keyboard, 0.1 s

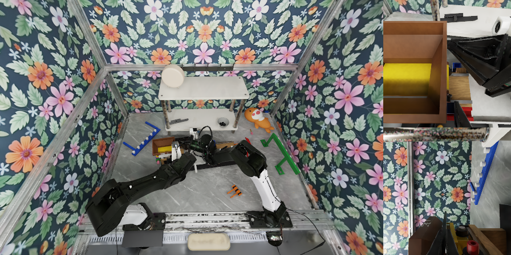R -80 765 521, -94 -1 34, 0 100 0, 5. L -81 765 423, -15 53 83, 99 2 17, 23. Camera 908, 0 78 63, 100 0 0

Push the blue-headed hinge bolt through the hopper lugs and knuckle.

R> x5 L> a1 s1 k1 j4 x15
